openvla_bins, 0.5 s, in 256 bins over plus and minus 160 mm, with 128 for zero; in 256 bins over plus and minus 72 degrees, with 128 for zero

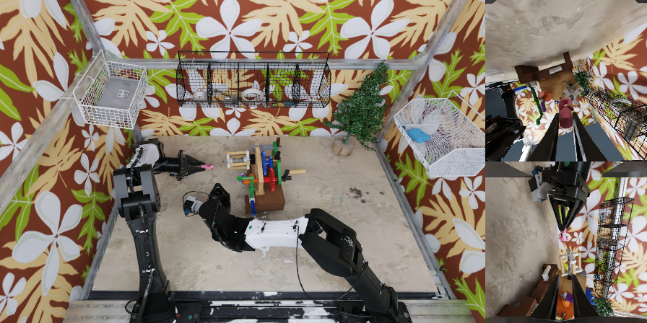R -85 93 862, -14 -61 78, 7 -79 -61, 18. L -154 19 956, 94 7 33, -7 -92 39, 16. Camera 874, 0 -64 -77

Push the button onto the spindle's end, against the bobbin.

129 128 128 128 128 127 50 142 129 129 127 128 128 0
